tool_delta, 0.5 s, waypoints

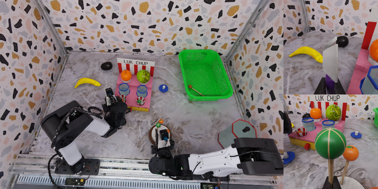R 86 730 250, -22 20 95, 98 1 22, 4. L -162 733 455, -38 13 92, 92 1 38, 12. Camera 843, 2 85 53, 100 -2 0

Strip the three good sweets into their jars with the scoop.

R500500500500500500496 L558500493501501499493
